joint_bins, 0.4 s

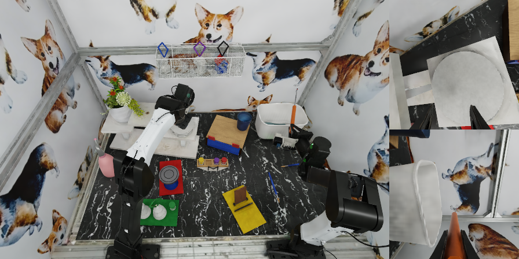R joints -17 90 35 52 -21 -88, 440 -373 210, 100 8 -5, 5 -4 100, 16. L joints -25 120 127 -65 -16 10, 485 131 235, 57 5 -82, -40 -86 -33, 44. Camera -129 67 884, 65 -1 -76, -3 -100 -1

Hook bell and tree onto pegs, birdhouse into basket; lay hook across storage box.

115 169 148 149 122 128 0 128 128 128 128 128 128 122
